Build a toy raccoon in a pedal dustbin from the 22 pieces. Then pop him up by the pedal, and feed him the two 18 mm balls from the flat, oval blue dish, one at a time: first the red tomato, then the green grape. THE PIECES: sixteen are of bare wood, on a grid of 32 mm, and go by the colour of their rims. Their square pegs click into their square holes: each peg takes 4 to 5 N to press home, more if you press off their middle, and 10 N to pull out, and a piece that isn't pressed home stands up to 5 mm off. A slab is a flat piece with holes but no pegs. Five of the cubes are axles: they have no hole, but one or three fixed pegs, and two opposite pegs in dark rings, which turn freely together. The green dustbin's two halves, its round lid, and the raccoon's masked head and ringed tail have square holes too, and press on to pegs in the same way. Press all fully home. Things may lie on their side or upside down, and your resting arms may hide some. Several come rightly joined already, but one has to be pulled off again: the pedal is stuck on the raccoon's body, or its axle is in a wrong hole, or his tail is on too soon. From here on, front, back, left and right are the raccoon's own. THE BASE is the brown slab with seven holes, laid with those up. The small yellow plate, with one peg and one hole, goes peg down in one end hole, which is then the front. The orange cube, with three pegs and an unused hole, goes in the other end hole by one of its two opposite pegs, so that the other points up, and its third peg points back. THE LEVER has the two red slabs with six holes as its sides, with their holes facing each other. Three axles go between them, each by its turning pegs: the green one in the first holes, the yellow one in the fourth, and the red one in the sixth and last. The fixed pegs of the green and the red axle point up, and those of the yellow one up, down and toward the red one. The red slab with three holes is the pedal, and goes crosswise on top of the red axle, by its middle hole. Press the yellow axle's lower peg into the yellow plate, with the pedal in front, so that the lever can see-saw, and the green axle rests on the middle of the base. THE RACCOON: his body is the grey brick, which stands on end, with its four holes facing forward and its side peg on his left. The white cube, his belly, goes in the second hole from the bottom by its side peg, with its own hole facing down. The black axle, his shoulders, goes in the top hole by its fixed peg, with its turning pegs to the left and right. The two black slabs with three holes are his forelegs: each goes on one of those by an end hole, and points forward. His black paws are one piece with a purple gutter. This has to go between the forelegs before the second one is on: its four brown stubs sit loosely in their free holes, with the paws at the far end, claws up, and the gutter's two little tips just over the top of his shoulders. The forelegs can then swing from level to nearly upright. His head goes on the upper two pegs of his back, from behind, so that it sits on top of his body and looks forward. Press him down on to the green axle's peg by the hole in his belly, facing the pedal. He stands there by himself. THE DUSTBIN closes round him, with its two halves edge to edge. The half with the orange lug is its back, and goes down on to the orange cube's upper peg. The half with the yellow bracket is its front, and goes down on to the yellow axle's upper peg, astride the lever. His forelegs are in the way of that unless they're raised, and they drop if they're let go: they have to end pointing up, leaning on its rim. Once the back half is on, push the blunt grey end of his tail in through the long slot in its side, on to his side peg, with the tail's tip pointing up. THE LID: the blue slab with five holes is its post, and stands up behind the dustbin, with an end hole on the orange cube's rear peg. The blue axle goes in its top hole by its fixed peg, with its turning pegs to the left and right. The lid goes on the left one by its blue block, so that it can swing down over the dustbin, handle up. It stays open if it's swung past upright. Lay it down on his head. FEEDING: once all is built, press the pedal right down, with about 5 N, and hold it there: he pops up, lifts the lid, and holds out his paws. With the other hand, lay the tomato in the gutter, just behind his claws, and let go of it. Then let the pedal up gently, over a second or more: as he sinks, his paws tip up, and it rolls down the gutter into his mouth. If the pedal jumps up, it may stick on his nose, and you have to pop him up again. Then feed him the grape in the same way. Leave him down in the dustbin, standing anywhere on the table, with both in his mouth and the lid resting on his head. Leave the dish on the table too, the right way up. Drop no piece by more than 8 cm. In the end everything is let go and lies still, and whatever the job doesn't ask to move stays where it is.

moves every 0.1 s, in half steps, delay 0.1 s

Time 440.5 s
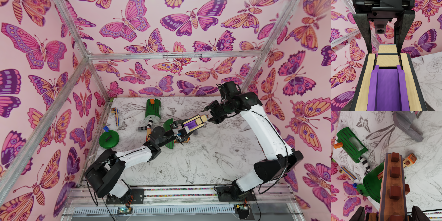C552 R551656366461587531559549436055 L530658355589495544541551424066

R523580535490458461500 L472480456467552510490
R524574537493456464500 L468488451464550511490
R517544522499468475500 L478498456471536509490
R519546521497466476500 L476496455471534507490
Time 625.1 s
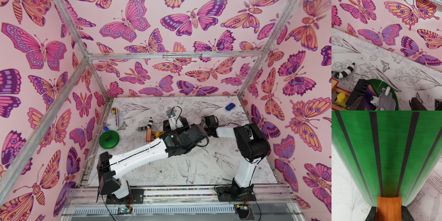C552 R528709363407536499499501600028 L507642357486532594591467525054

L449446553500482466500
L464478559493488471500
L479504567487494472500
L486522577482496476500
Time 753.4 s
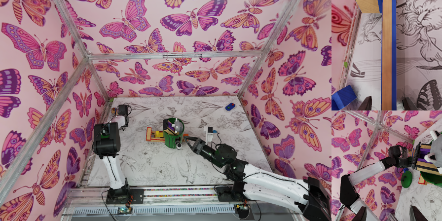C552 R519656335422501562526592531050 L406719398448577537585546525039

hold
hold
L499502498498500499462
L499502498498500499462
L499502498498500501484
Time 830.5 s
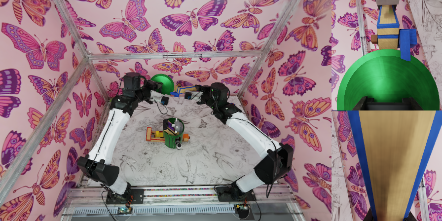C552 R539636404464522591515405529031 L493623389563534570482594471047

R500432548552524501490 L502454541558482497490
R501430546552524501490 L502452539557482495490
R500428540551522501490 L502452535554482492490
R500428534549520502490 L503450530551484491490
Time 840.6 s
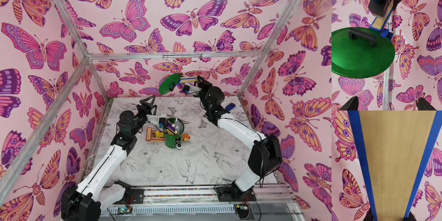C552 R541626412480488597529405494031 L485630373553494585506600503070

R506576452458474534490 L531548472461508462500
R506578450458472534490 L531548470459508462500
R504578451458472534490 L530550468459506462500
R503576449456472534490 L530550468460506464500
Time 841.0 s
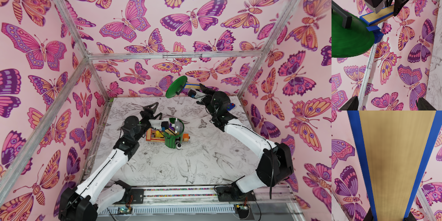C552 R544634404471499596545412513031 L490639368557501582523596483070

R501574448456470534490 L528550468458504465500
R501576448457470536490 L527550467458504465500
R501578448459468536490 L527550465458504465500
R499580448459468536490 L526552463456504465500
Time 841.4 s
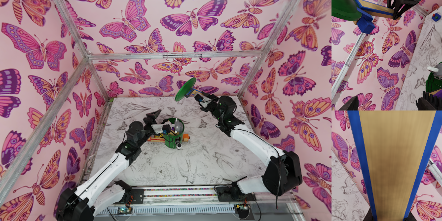C552 R546642397460509591557425533031 L494647362561508579537585463070

R498578446459468536490 L524552463457502467500
R495572443459468536490 L524552461457500467500
R496566439459468538490 L521554460455500468500
R495562437461468537490 L519554461455500468500
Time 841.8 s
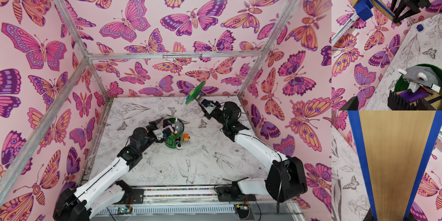C552 R548654389446517583565446553031 L499657354565516574549565442070

R497558434461468537490 L517554461455498470500
R494554433461468537490 L517554459455498470500
R493552429463466536490 L516554457456496472500
R492550427463464536490 L515552460456496474500
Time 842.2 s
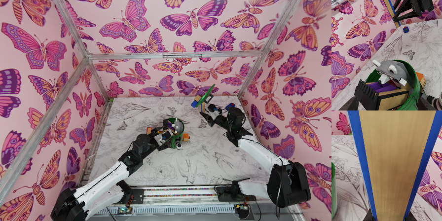C552 R550662380434520573567470568031 L501666347568523569557543430070

R491558430464460532490 L512550463459494477500
R490564432466456527490 L511550467462494478500
R484576442474448518490 L508550470464494479500
R481592451479442513490 L508550472469494482500
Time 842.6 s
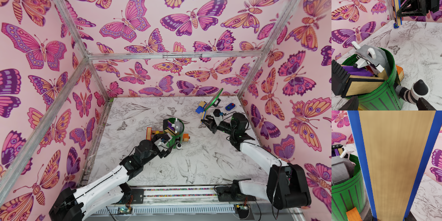C552 R551669373424520562561490579031 L503674342570529565561523424070

R478604461483440507490 L508548477474494483500
R480604460491438505490 L509544481481494485500
R482588462499440504490 L507534489490494486500
R484574467504442505490 L507528496496496489500
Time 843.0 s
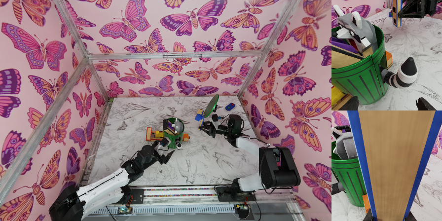C552 R549683369411521540542502591031 L503685337570536561564506423070

R487562471504448505490 L506516500501496489500
R488562468500452506490 L509506501503498491500
R486562462494460508490 L509492503508500491500
R485560458490468509490 L511484503508500493500
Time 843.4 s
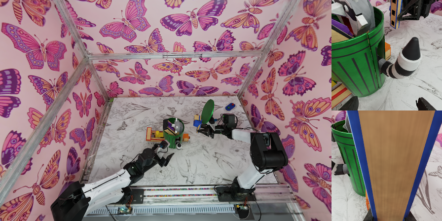C552 R547695370404522519518495598031 L502692335570538561566500425070

R485550457487474512490 L509482503508500493500
R486538460487480512490 L509484503507500496500
R486528469487486512490 L507488502505500496500
R484520469487488512490 L507490502506500498500
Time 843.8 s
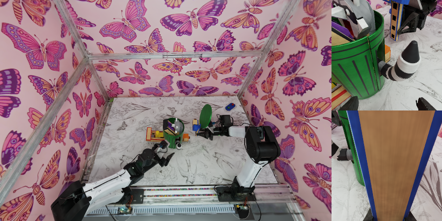C552 R546702368403523512511495599031 L502692336570536562566499425070

R483520472487488512490 L507490502506502498500
R486520469485490513490 L507490502506502498500
R486524467481490512490 L507490502506502498500
R488526466481490512490 L509490501506502498500
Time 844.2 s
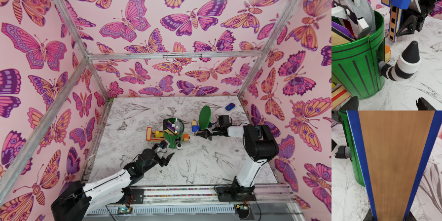C552 R545704369403523511509492599031 L502692336570536562566499425070

R486528467481490512490 L509490501506502498500
R487526464479492513490 L509490501506502498500
R491520463478492511490 L509490501506502498500
R491514465480490510490 L509490501506502498500
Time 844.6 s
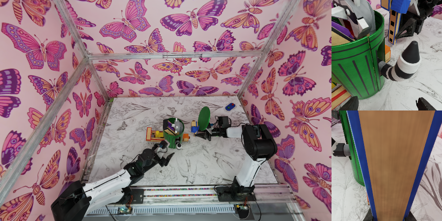C552 R544706368403522511510492599031 L503692336570536562566499425070

R493512469480490510490 L506490500
R493512469480490510490 L504492501
R493512469480490510490 L502492501
R493512469482490510490 L502496499
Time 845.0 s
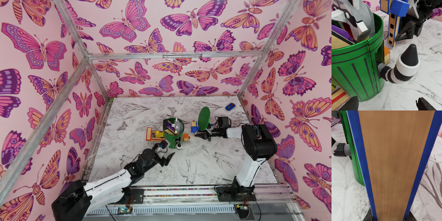C552 R544706368403522511510492599031 L503691336571534562566499425070

R493512469480490510490
R493512469480490510490
R493512469480490510490
R493512469480490510490
R493512469480490510490
R494508473482492510490
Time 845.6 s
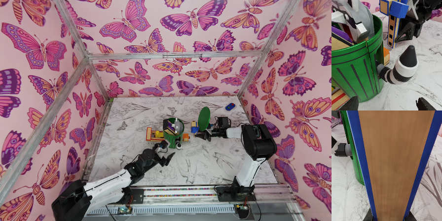C552 R544706368403522510509494599031 L503691336571534562566499425070

R494504475486492508490
R494504475486492508490
R495504476486492508490
R495504476486492508490
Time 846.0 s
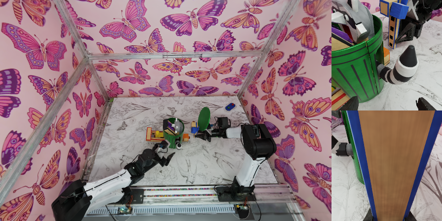C552 R544707367403521510509494599031 L503691336571534562566500425070

R495504476486492508490
R495504476486494508490
R494504479486494508490
R495504478486494508490
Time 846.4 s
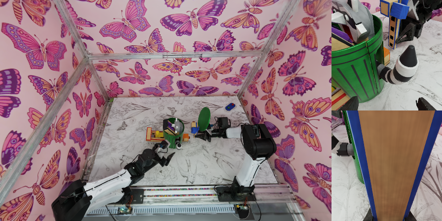C552 R544707367403521510509494599031 L503691336571534562566500425070

R495504476486494508490
R494506475486494508490
R494506475486492508490
R494506475485492507490
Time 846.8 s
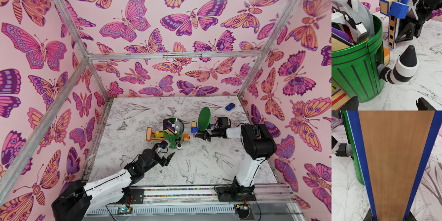C552 R544706368403521510509494599031 L503691336571534562566500425070

R494508473483492507490
R494506475483494507490
R495506476486494508490
R495506476486494508490
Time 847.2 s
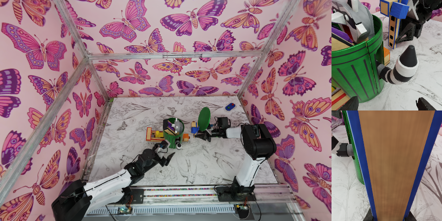C552 R544707367403521510509494599031 L503691336571534562566500425070

R495506476486494508490
R496506474485494507490
R496508474483492507490
R496508472483492507490
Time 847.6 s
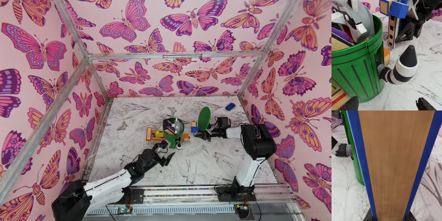C552 R544706368403521510509494599031 L503691336571534562566500425070

R496508474483494507490
R495506476486494508490
R495504476486494508490
R495506476486494508490
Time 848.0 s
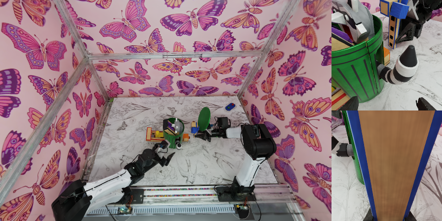C552 R544706367403521510509494599031 L503691336571534562566500425070

R494506475485494507490
R496506474485492507490
R496508474483492507490
R496506474485494507490
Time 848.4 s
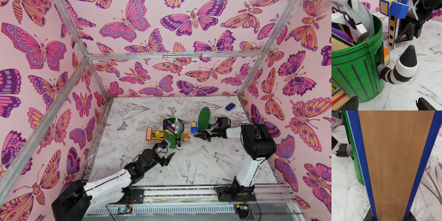C552 R544707367403521510509494599031 L503691336571534562566500425070

R495504478486494508490
R495504478486494508490
R495504478486494508490
R495504476486494508490
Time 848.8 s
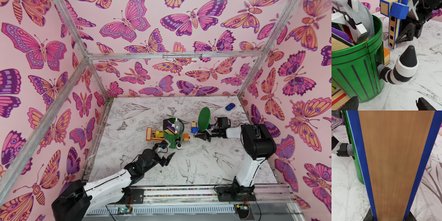C552 R544707367403521510508494599031 L503691336571534562566500425070

R495506476486494508490
R495506476486494508490
R494506475485494507490
R496508474483494507490
